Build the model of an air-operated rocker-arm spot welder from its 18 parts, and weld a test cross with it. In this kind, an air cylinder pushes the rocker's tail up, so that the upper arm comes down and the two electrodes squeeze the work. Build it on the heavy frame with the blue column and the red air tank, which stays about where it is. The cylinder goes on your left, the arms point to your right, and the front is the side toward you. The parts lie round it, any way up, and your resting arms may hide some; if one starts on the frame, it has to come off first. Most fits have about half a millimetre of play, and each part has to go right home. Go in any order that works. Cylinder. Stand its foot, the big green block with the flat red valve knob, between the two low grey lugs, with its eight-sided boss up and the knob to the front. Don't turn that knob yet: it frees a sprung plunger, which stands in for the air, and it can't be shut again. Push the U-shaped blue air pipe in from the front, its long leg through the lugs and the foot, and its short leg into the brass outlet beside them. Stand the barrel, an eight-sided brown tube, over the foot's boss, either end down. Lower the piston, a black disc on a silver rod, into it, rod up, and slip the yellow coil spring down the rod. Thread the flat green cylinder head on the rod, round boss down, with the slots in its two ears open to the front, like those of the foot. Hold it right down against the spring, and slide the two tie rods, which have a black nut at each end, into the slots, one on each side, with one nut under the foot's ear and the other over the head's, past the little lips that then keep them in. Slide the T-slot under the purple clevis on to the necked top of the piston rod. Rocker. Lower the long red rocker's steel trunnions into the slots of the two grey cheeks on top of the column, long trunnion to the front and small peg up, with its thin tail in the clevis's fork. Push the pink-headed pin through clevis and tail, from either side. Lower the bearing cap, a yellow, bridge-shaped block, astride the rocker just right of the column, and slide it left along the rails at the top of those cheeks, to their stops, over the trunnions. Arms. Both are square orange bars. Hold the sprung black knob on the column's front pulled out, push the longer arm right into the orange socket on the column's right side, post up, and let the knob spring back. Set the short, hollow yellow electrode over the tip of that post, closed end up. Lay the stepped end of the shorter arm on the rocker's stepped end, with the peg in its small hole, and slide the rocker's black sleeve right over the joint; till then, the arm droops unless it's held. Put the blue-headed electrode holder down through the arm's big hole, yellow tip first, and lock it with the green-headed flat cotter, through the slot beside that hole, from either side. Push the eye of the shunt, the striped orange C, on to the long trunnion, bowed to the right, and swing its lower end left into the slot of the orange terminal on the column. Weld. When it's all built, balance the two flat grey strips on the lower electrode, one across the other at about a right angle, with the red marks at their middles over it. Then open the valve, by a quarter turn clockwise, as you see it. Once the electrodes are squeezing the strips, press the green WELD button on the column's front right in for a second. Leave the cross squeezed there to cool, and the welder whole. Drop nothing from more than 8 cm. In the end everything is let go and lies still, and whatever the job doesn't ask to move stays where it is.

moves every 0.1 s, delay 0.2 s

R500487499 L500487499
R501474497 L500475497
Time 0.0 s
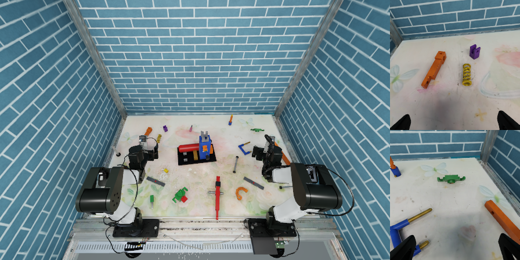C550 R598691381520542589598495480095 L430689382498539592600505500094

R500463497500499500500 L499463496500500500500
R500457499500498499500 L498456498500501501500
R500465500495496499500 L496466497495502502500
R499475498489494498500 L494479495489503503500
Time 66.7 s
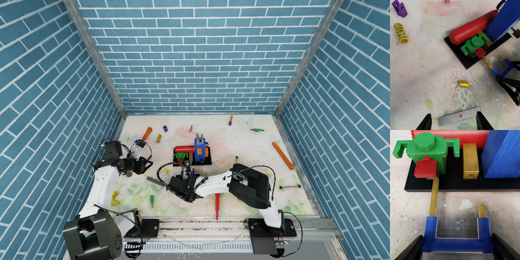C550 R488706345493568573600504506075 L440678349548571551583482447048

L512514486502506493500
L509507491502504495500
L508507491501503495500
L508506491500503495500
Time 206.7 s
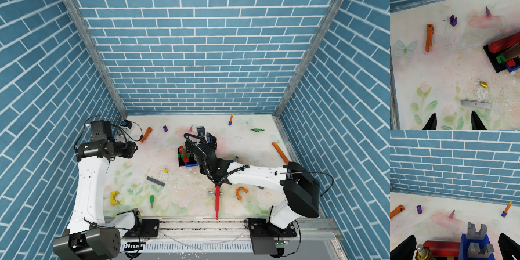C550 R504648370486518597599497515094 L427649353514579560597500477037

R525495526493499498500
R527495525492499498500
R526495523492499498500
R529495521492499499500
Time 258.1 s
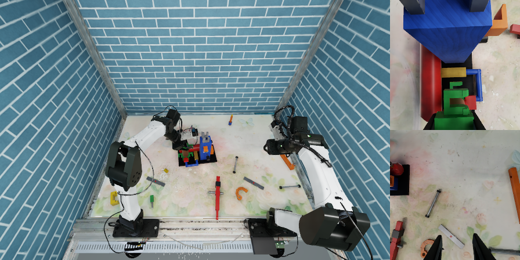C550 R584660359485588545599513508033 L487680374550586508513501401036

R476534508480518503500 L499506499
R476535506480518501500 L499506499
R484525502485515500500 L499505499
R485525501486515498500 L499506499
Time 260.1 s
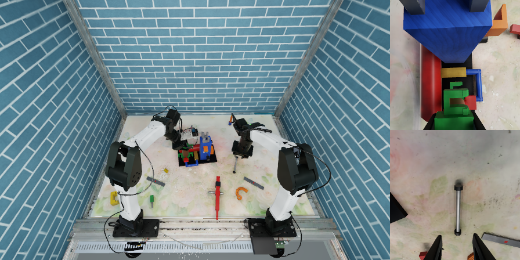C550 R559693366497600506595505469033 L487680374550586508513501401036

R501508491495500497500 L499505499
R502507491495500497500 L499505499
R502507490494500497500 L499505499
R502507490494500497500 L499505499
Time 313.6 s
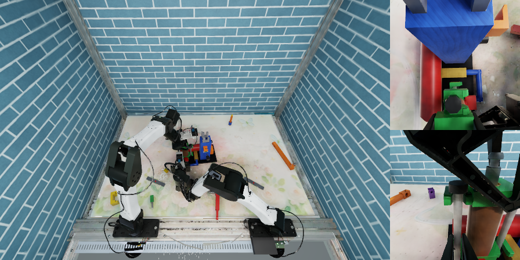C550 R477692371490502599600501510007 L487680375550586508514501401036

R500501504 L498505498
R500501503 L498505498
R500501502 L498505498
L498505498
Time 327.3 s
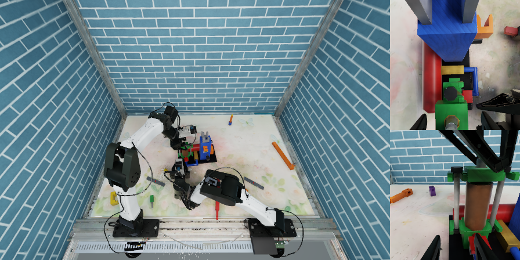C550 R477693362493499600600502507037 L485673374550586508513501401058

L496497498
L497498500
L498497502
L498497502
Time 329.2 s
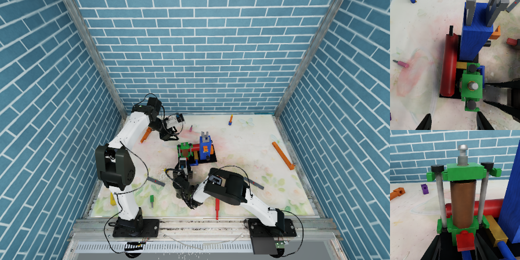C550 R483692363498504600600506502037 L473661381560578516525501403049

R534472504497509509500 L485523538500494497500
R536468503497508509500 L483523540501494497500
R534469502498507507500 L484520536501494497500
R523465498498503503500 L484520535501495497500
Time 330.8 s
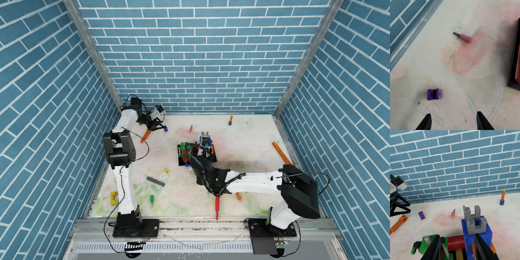C550 R506650362495513599599514503037 L445683418561571535548502412048

R524499525491494484500 L487537518498496498500
R521495522492494487500 L495534513497497499500
R523494520492494488500 L499526507498498499500
R525494519491493488500 L500515505
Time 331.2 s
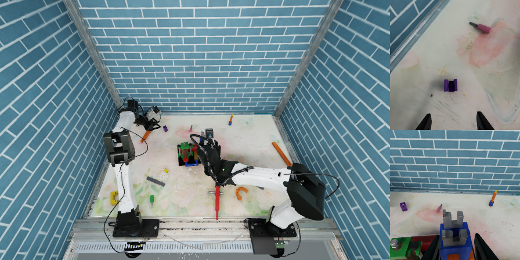C550 R515653370497523597600497504037 L438690424560571538553501415048

R528493519490493489500 L500508505
R533491518490494490500 L500509503
R533494514489493490500 L501509502
R532494510489492491500 L501510501
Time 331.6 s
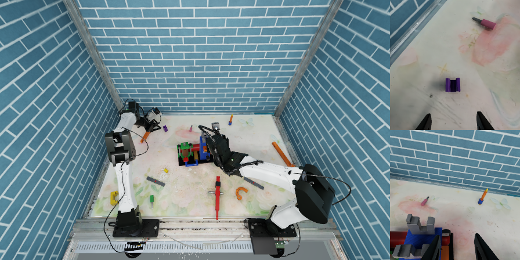C550 R525655377498534594599486507037 L438693425560571538553501415048

R534493507488492492500 L501510500
R535492504488492493500 L501510499
R534492501488492494500 L501509498
R534493496488492496500 L501506498
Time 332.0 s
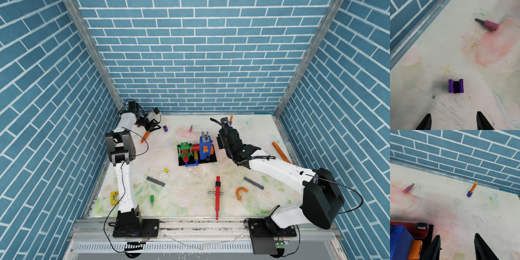C550 R541657382501548588596477512037 L438694426559570539554501416048

R535493492488492497500 L501501498
R534493490488492498500
R533492486488492499500
R531491482488491501500
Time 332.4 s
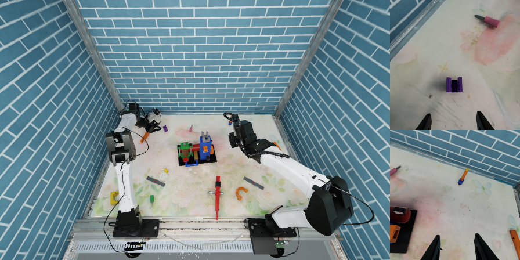C550 R553658381501559581595475517037 L438696426560571538554500416048

R529492479488491502500
R527490474488491503500
R524490470488491505500
R522490469489491506500
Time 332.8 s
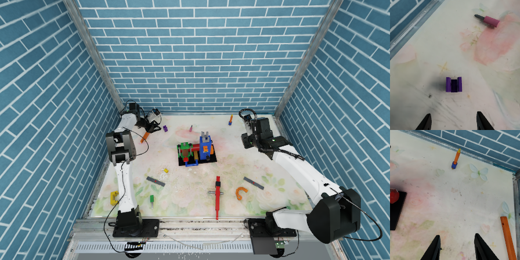C550 R569658375499571570595479522037 L438696425560571538554500416048

R519489464490492508500
R515488462490492510500
R510487462491492510500
R503487472494492508500
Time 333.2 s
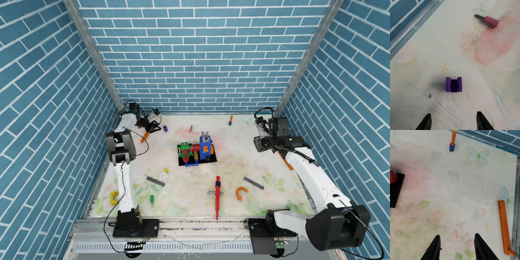C550 R579658365494579561596488526037 L438696425560571538554500416048

R501487478498494507500
R503485483500496506500
R507483486502499505500
R506482490503499504500
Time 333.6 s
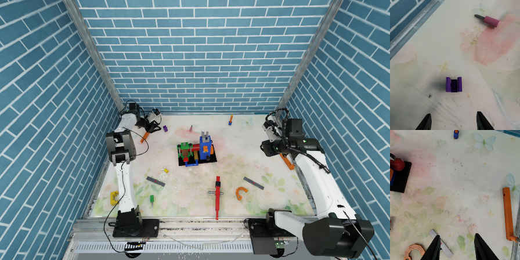C550 R582656358488582556596495527037 L438696425560571538554500416048

R503483492503499503500
R501484494503499503500
R501485495504499503500
R502485495504499503500
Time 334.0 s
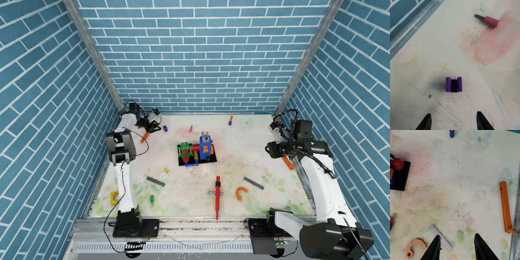C550 R586654355488582557597498524037 L438696425560571538554500416048

R502485495504499503500
R501486496503498502500
R499486498503497502500
R497487500503497501500
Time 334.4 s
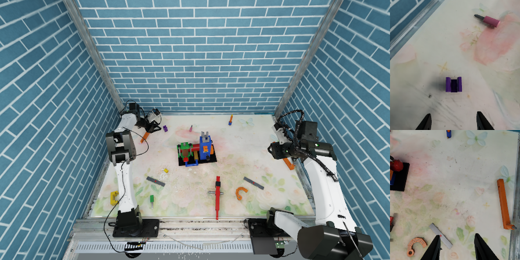C550 R588653353488581557598499521037 L438696425560571538554499416048

R496489500503497501500
R496490500503497501500
R496490501503497501500
R496490501503497501500
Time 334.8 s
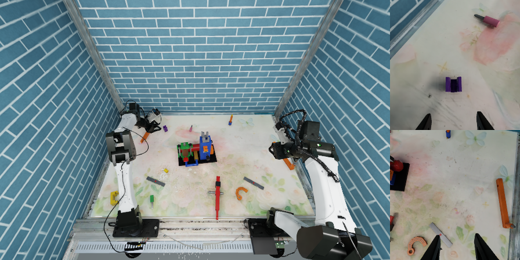C550 R589652353488581558598500521037 L438696425560571538554499416048

R496491501503497501500
R497494500502498501500
R499497500
hold
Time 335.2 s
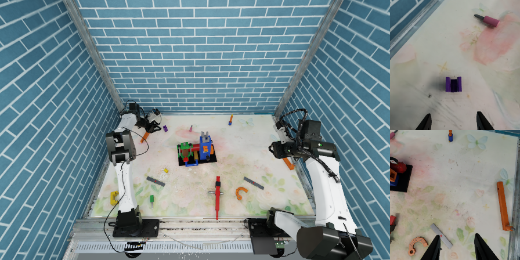C550 R588650353486580559597500523037 L438696425560571538554499416048

hold
hold
hold
L505504504
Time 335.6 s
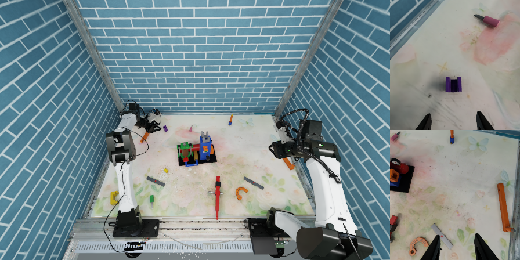C550 R587649353485579559597500524037 L438696425560571538554499416048

L511510507500501500500
L514515510
L517519513
L513520513
L510525513
L507530512
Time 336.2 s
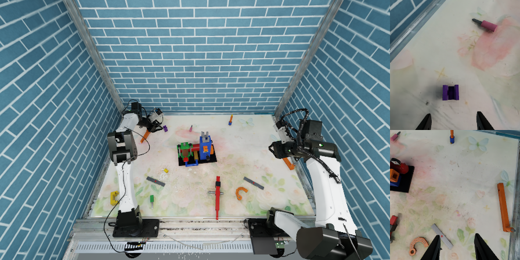C550 R587649353485579559597500524037 L442695426560570538553500415048

L506531512
L505527510
L505525510
L505524510
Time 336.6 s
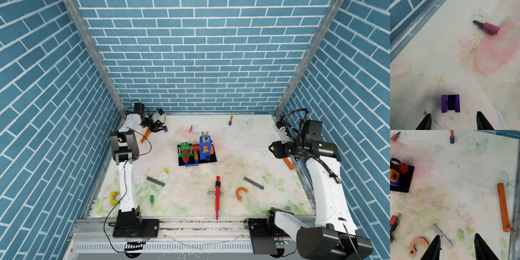C550 R587649353485579559597500524037 L444698428561570538553500415048

L505525511
L506527510
L506527509
L504525508
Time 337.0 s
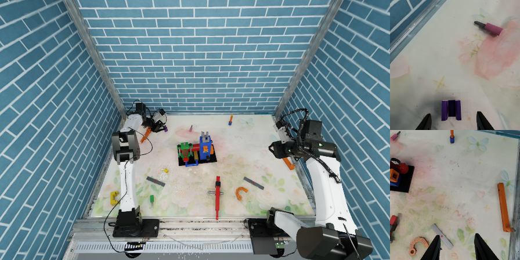C550 R587649353485579559597500524037 L446700429561570538553500415048

L502522507
L500521507
L500521507
L500521506
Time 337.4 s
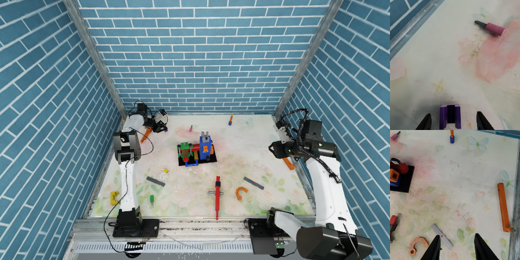C550 R587649353485579559597500524037 L447701430561570538553500415048

L500521506
L500520504
L501513502
L501504502
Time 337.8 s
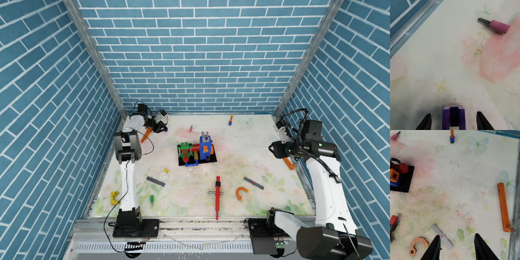C550 R587649353485579559597500524037 L446704431560570538554500416048

L500496502
L500495502
L500497501
L500498500
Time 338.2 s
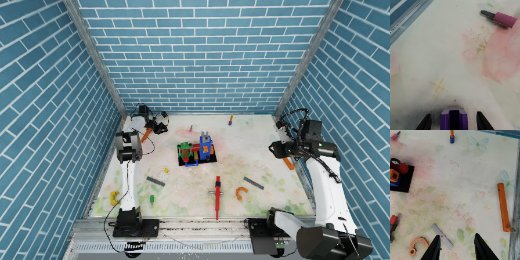C550 R587649353485579559597500524037 L447707431560571537554499416048

hold
L500499499500501500460
L500499499500501500460
L500499499500501500471
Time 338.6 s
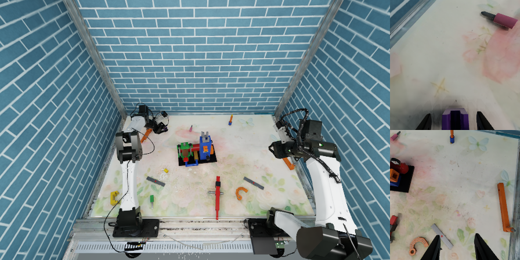C550 R587649353485579559597500524037 L447706432560571538554500416038

L500501498499501500477
L500501498499501500477
L500501498499501500477
L500503498
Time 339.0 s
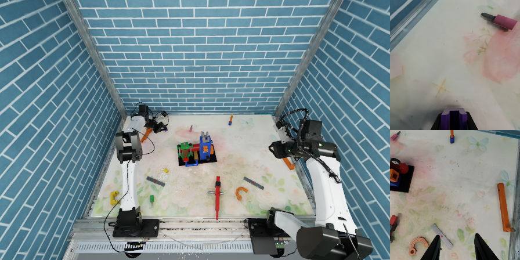C550 R587649353485579559597500524037 L447705432560571538554500416024

L500504498
L500504499
L500503499
hold
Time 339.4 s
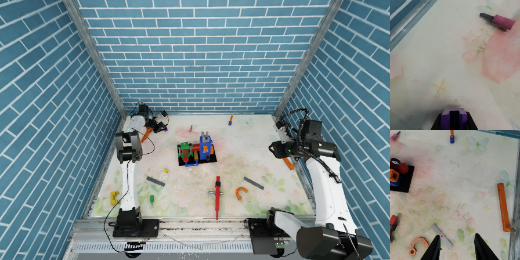C550 R587649353485579559597500524037 L447706431560571537553500415024

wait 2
L500497497499500499490
L501495494497500499490
L501487494497500499490
L502479494
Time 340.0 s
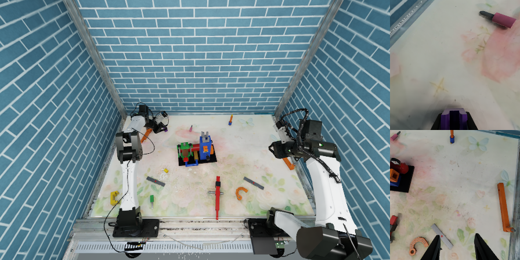C550 R587649353485579559597500524037 L447706431560572536553499415024

L508466489499503499490
L515455483501505499490
L523443474502507500490
L530430467504509499490
